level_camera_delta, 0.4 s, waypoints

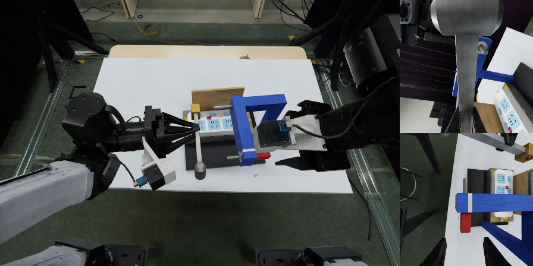R 140 341 144, -46 88 11, -10 -17 98, 46. L -16 370 197, 99 4 13, -1 97 -23, 14. Camera 574, -1 89 46, 100 1 0

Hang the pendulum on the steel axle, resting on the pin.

R501500500500500500499 L513489502511500498486
